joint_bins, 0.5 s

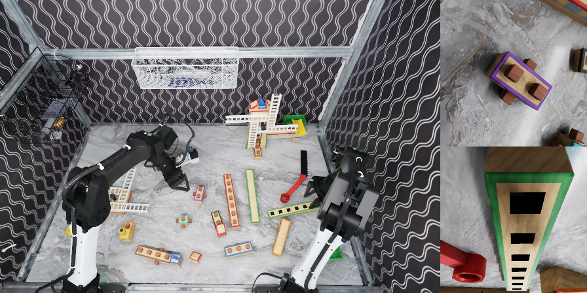R joints -31 120 93 -80 -19 46, 308 -426 65, -9 43 -90, -98 -18 1, 45. L joints -18 125 106 -66 30 34, 367 43 98, -14 -48 -87, -83 -42 37, 78. Camera -101 -108 914, 62 1 -79, 1 -100 -1

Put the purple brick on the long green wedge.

128 128 128 128 128 128 121 127 126 119 136 127 197 210
